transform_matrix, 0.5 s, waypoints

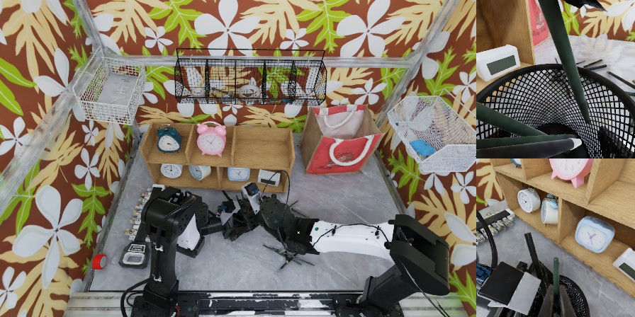R 284 65 154, 73 55 -40, 61 -79 2, 5. L 282 66 46, 34 -92 -19, -94 -35 1, 83. Camera -124 97 872, 64 -1 -77, 0 -100 1
right matrix: 0.309 0.608 0.731 0.284 0.259 -0.794 0.550 0.065 0.915 0.020 -0.403 0.154; gripper: 0.005
left matrix: 0.079 -0.936 0.342 0.282 -0.175 -0.350 -0.920 0.066 0.981 0.013 -0.191 0.046; gripper: 0.083

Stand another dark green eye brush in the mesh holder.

right matrix: 0.270 0.614 0.741 0.284 0.226 -0.789 0.571 0.067 0.936 0.013 -0.352 0.131; gripper: 0.000
left matrix: 0.080 -0.937 0.340 0.281 -0.173 -0.349 -0.921 0.066 0.982 0.015 -0.191 0.047; gripper: 0.078
